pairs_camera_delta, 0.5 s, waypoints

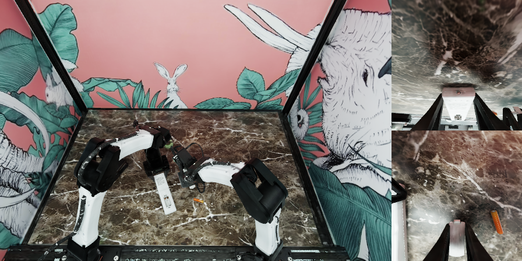R -28 210 933, -15 31 94, 93 -29 24, 23. L -161 207 944, 8 80 60, 93 -28 25, 48. Camera 882, 1 -63 -77

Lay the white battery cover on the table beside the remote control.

R: position x=+0 y=+4 z=+9 rotation rx=-1.6 ry=+0.4 rz=-0.4 grip=-5 | L: position x=+0 y=+1 z=+3 rotation rx=+1.1 ry=+0.2 rz=+0.7 grip=-11
